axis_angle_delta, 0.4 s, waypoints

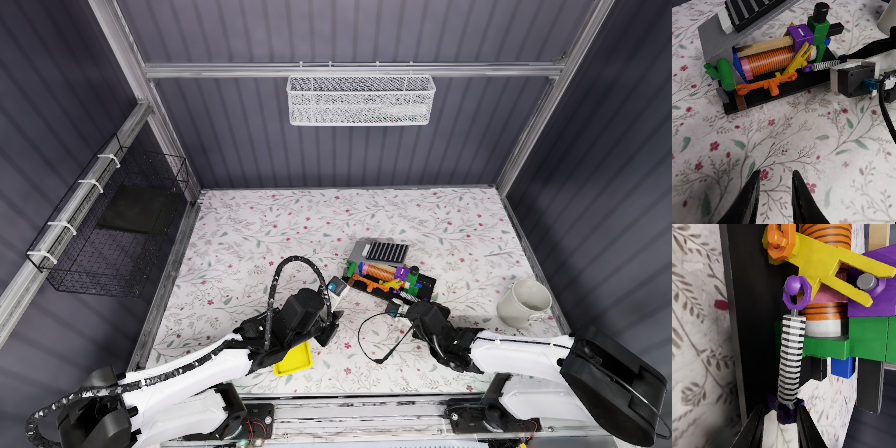R 254 -186 42, 79 -7 -61, 56 -32 76, 27. L 208 55 134, 55 -57 -61, -72 -70 0, 24. Camera -123 62 872, 63 -1 -78, -2 -100 0

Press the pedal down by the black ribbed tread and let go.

right position: -1.1 1.1 6.1; rotation: 0.21 0.89 -0.40 12.6; gripper: 2.7
left position: 0.0 0.0 0.0; rotation: 0.41 -0.83 -0.37 0.2; gripper: 2.4
